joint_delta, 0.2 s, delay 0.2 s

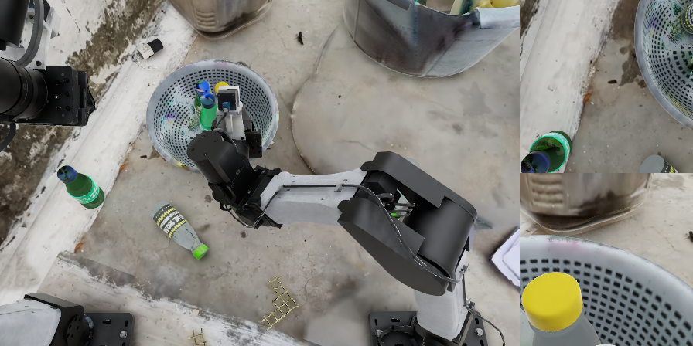R joints 57 119 66 29 55 18, 388 32 129, 97 -1 -24, 0 -100 4, 28. L joints -16 78 99 -84 -8 -14, 280 249 312, 46 0 -89, -2 -100 -1, 59. Camera -19 -6 742, 41 -1 -91, -1 -100 1

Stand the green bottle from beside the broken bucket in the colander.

R500503499502500501513 L500500500500500500501
